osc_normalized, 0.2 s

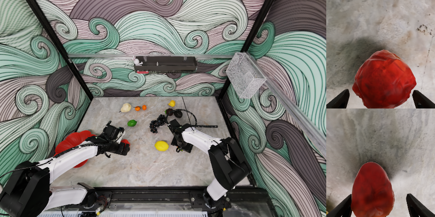R 274 -187 37, 16 -16 -97, -47 -88 7, 79. L 260 196 43, 32 -14 -94, -23 -97 7, 93. Camera -57 -62 799, 65 0 -76, 0 -100 0

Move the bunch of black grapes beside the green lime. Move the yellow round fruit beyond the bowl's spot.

[0.014, 0.138, 0.212, 0.012, -0.111, 0.405, -0.69, 0.044, -0.066, 0.254, 0.037, -0.029, -0.108, -1.00]
